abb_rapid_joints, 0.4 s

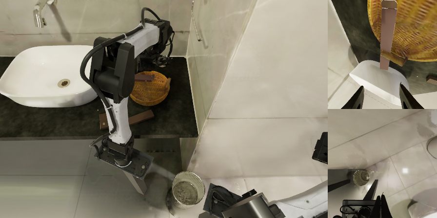R joints -42 59 78 -86 -19 -38, 173 -310 266, 50 0 -87, 0 -100 0, 0. L joints 2 104 88 -67 -35 58, 360 340 161, 10 58 -81, -78 -46 -42, 50. Camera -146 -15 705, 51 24 -83, 41 -91 0
T_ROB_R: MoveAbsJ [-42.3,58.9,77.6,-86.4,-19.1,-38.1], vmax, fine, tool0;
T_ROB_R: g_MoveTo 0.0;
T_ROB_L: MoveAbsJ [1.7,103.5,88.2,-66.9,-34.7,58.0], vmax, fine, tool0;
T_ROB_L: g_MoveTo 49.7;

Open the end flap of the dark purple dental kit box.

T_ROB_L: MoveAbsJ [26.7,100.2,80.4,-54.8,8.1,86.9], vmax, fine, tool0;
T_ROB_L: g_MoveTo 50.5;
